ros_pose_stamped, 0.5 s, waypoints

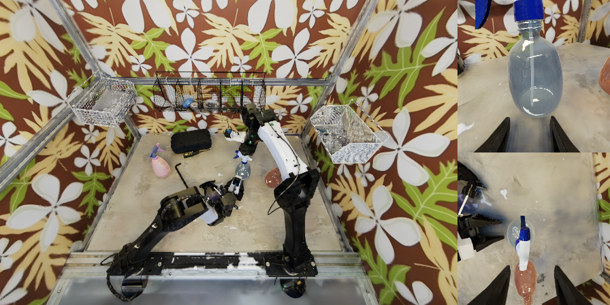R 432 -140 222, 26 11 -96, 92 -35 20, 52. L 366 -107 34, 93 -35 -13, -36 -92 -12, 47. Camera -48 -54 797, 62 -1 -78, 0 -100 1
right_pose: {position: {x: 0.4321, y: -0.1400, z: 0.2222}, orientation: {x: 0.809, y: 0.570, z: 0.138, w: 0.029}}
right_gripper: {position: 0.0520}
left_pose: {position: {x: 0.3663, y: -0.1070, z: 0.0338}, orientation: {x: 0.731, y: -0.179, z: 0.654, w: 0.079}}
left_gripper: {position: 0.0472}

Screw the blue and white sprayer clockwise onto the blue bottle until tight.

right_pose: {position: {x: 0.4271, y: -0.1435, z: 0.2169}, orientation: {x: 0.811, y: 0.572, z: 0.122, w: 0.031}}
right_gripper: {position: 0.0518}
left_pose: {position: {x: 0.3697, y: -0.1165, z: 0.0679}, orientation: {x: 0.702, y: -0.135, z: 0.688, w: 0.122}}
left_gripper: {position: 0.0475}
